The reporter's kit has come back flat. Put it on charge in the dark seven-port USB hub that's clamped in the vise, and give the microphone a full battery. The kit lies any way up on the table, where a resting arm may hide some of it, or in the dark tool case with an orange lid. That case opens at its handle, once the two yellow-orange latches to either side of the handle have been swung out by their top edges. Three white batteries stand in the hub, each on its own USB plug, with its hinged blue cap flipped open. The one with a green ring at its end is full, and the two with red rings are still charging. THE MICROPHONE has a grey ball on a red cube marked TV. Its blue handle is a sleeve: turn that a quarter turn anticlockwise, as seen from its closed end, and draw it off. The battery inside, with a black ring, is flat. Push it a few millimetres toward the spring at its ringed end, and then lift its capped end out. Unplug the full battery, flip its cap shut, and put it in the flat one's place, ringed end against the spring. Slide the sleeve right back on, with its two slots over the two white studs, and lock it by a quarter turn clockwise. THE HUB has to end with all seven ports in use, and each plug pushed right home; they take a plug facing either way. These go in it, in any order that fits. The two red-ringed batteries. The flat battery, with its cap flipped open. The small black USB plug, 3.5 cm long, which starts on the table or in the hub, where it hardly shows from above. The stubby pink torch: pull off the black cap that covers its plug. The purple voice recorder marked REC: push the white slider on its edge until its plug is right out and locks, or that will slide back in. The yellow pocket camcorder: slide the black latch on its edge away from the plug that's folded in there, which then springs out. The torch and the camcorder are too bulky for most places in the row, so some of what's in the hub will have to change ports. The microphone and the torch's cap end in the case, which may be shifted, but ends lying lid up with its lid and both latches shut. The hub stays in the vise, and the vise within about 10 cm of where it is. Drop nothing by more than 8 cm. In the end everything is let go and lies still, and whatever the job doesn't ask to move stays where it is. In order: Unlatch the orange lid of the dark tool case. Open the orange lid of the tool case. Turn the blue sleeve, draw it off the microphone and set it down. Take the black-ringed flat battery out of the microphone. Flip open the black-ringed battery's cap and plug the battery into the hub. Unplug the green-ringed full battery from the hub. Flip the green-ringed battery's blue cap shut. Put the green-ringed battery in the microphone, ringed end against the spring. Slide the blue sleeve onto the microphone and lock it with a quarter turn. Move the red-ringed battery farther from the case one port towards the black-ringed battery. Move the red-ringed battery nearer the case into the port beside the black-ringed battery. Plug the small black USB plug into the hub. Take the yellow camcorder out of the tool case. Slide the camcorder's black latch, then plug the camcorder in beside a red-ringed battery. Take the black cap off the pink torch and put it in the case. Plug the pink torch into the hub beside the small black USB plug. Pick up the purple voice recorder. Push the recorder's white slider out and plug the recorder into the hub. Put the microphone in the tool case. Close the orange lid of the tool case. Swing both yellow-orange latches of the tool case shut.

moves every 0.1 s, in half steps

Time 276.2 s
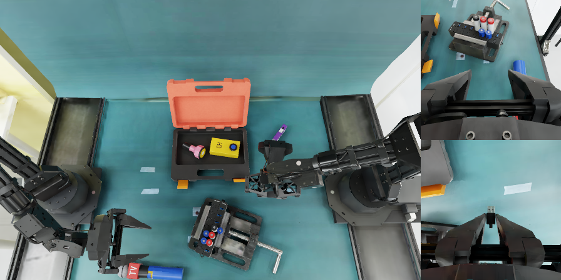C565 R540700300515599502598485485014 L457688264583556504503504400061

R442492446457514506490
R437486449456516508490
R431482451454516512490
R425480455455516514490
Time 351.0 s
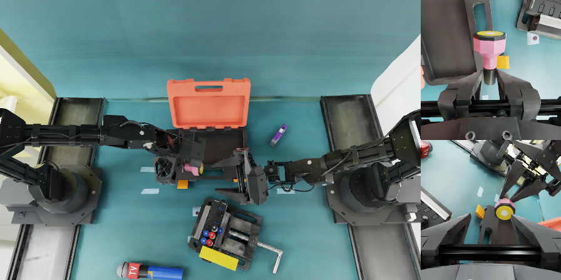C565 R501682306405530507490448585063 L475692317521598503489506401021

R477488519 L500490478497496497490
R478488517504502501500 L501490481
R478490517504502500500 L501492481497496497490
R476488516504502501500 L499492480497496497490
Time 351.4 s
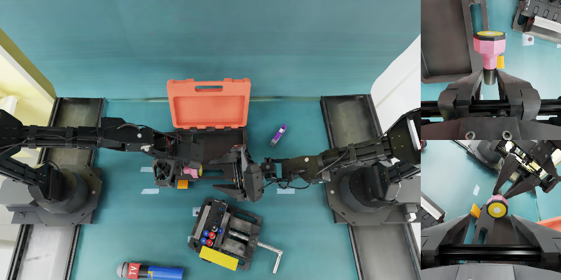C565 R499682308405531508490446584063 L475691314522598502492504400021

R481488514 L502492486
R485488509 L504492489
R488490504 L505494493
R486490503 L505492493
R486490503 L504494495
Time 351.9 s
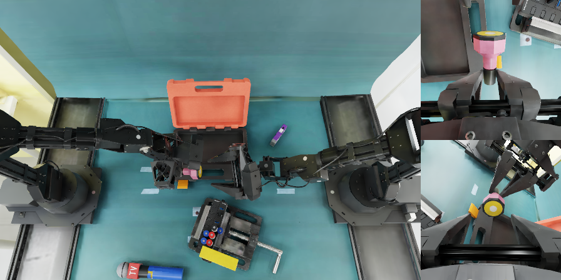C565 R498682309405531509490446584063 L475691313522598502493503400021

R488490504 L505494493
R490490503 L503494497
R495496502 L503496499
hold
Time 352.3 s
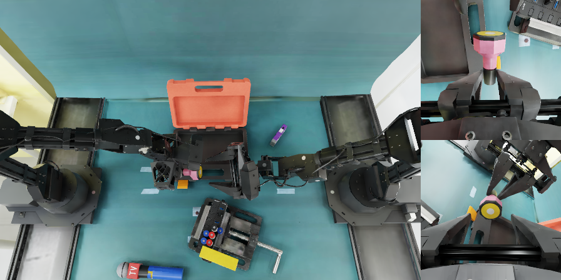C565 R497680310405530509491446584063 L475691313523597502493503400021

hold
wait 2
R486506503501500503500
R473510502502502505500
R471512503502502505500
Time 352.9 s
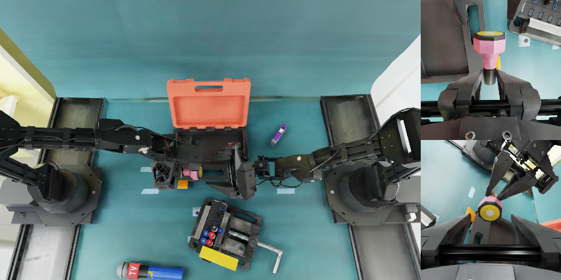C565 R494682311405529510492445583063 L475691313523597502493503400021

R481506499
R484504498500498504500
R484504498
R484506498500498504500
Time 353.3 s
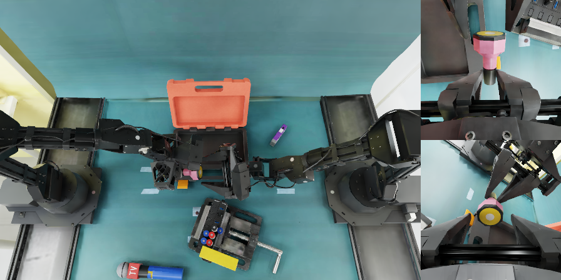C565 R491684311404527510493445583063 L475691313523597502493503400021

R484504498
R483502500500500504500
R483502500502500505500
R490500498
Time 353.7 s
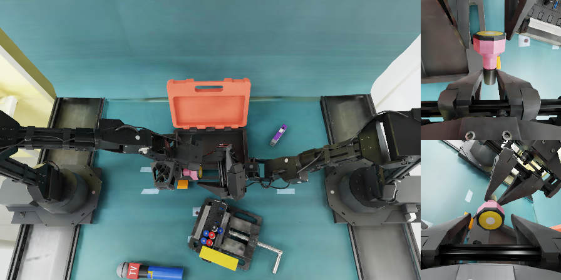C565 R488685311404526511494444583063 L475691313523597502493503400021

R494498498
R499496497
R499496497
R500496496
R500496496
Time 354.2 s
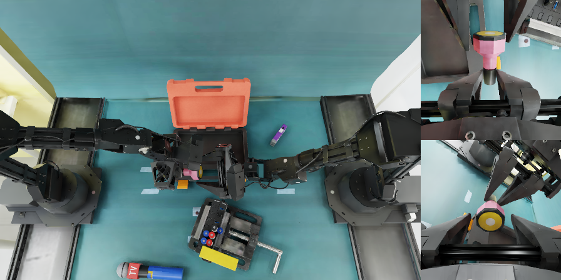C565 R488685311404525511495444583063 L475690313523597502493504400021

R500496496
R500498496
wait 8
R500498500500500500460
R502498501500500500460
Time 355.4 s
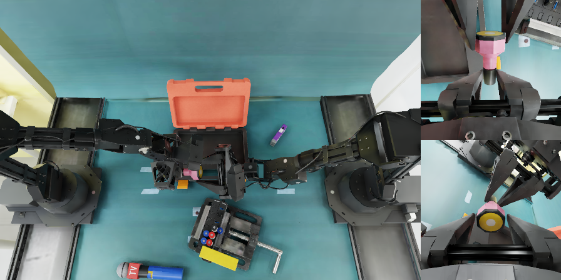C565 R487685311404525511495444583046 L475690313523597502493504400021

R499498502499500502460
R499500502498500499460
R500498500500500500460
R500500500500500500460
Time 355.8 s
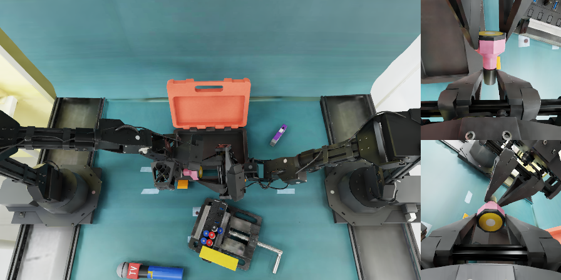C565 R487685311404525511495444583042 L475690312523597502493504400021

R502498501 L493506501501498503490
R504498500 L486510503500498504490
R508500501 L481512503500500506490
R511498500 L477514504499500508490
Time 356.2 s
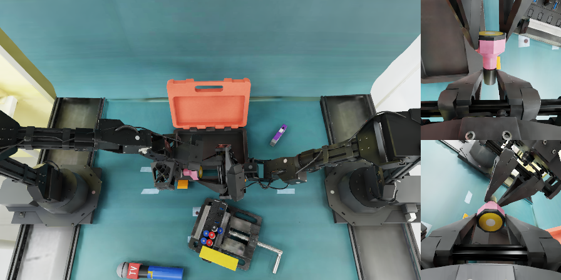C565 R487685311404524510495444583042 L475690312523597502493504400021

R515498500 L473516502500498506490
R520498499 L471518503500500506490
R524496499 L468518504
R530496499 L462520504500500506490
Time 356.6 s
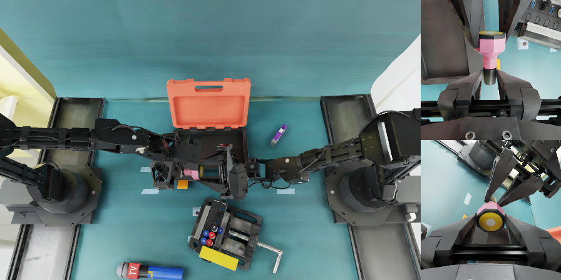C565 R488683311403523510495443582042 L476688312528596502493504400021

R534500501 L455526504499498508490
R536506497 L448534505499498513490
R537510500 L441540506500500517490
R522504500 L470520505500500506490
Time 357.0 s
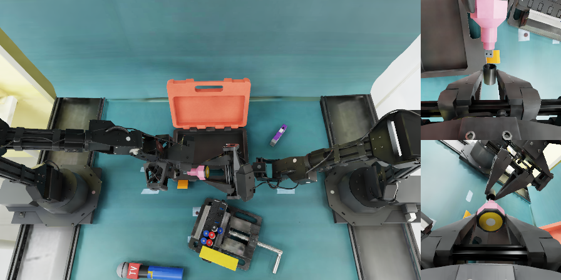C565 R493682310403524510495444582042 L470691312525597502493504400021

R519504501 L476514505
R519502501 L476516505
R519502501 L476516505
R513500499 L483512506
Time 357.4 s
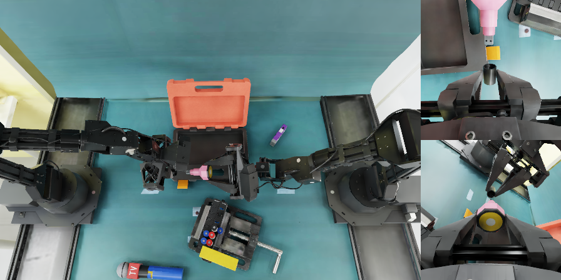C565 R495682310403524510495444582042 L468691313525597502493504400021

R510504502 L485512505
R508504501 L488512504
R508506501 L488512502
R506504502 L490512504
R506504502 L490512504
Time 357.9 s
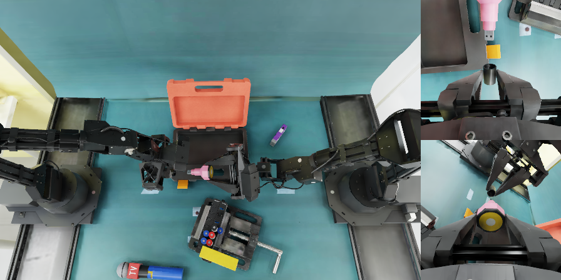C565 R496682310403524510495444582042 L467692313524597502493504400021

R504504501 L492510503
R504502501 L496506500
L497506501
hold
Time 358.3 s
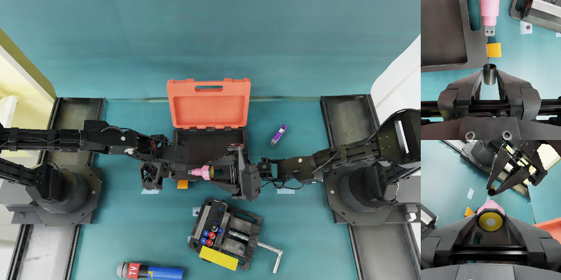C565 R496682310404525510495444583042 L467693313524597502493504400021

hold
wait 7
R485508494509496489490
R472518489518490477490
R463518481521486470490
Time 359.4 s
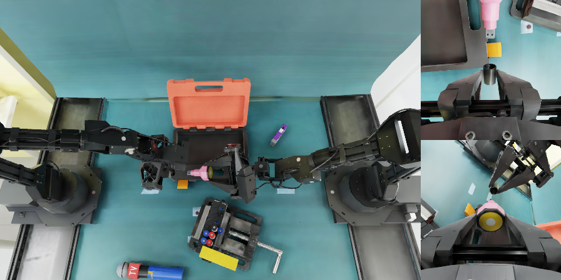C565 R494684310406532510487439578042 L467693313523597502493504400021

R458522475522482468490
R463524474522480466490
R467522474522480466490
R471520475522480466490
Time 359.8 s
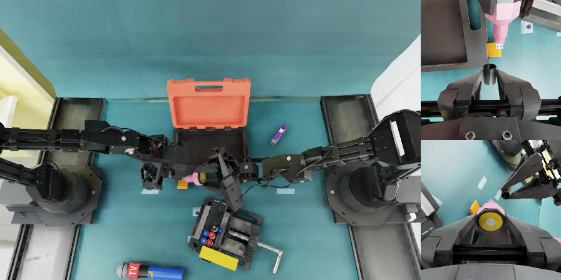C565 R489686307413549506467432566042 L467693313523597502493504400021

R474518472522478468490
R479512472519478469490 L521502522509496489490
R483510474521476470490 L540506546520494478490
R487508480513484479490 L535504542517494479490
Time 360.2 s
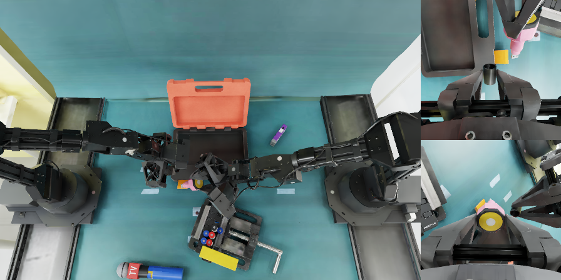C565 R487688304423563503447432551042 L471693317531595508495510401021

R489504478511484478490 L537506543519496475490
R490502477515480474490 L544508546521496470490
R493500474516474470490 L550508546520498461490
R498500473517472468490 L549508539519502458490
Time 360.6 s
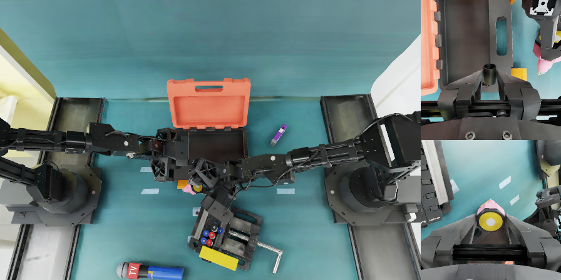C565 R487688301434575501431438537042 L479694325548585520500523403021

R502496473516472470490 L545506522515508457490
R505494472516472470490 L542506508513514458490
R509490471515470469490 L535506488506518457490
R510488474515470469490 L527506476500520457490
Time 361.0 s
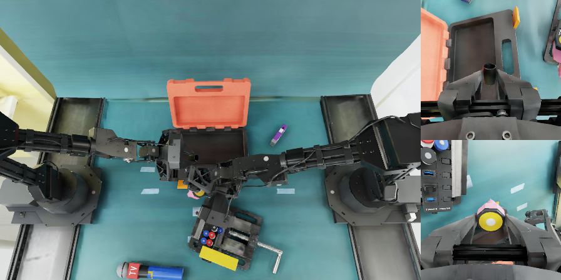C565 R489686298448586499416449517042 L486695326570568520499529404021

R515486474512470470490 L517508457492524460490
R518484473512468470490 L511510446489528463490
R521482474510468470490 L499512433483530467490
R525480476510468470490 L491510427480530470490
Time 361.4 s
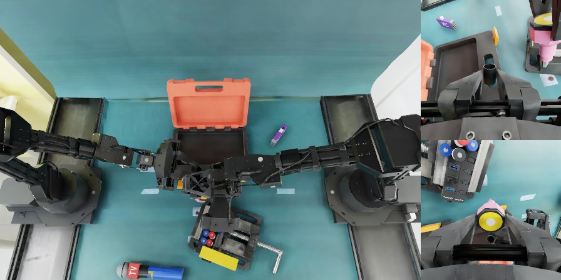C565 R492683295465594498406465497042 L488697316585552503488524404021

R527478476510468470490 L481510423474530474490
R531476478508466469490 L473510422470528477490
R532478479508466471490 L467510426466526482490
R530480480507470473490 L464510434465524486490
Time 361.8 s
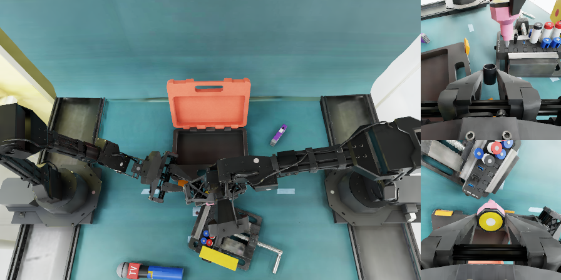C565 R498679293482598498404482477042 L484698302590538479474510404021

R522486483504478480490 L472506452474516490490
R525486482503476477490 L482504475484508496490
R528488483503474475490 L491502490494504500490
R523492486502478479490 L493502495
